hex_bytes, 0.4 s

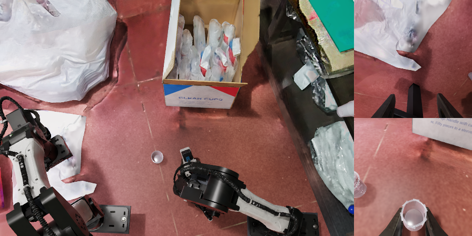R 37 1179 209, -24 57 78, 94 -6 33, 28. L -354 995 180, 0 100 1, 84 0 54, 55. Camera 1211, 0 96 30, 100 0 0

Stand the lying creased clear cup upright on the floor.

74281A8557F47DF7E7C3F8008008008008008006C3
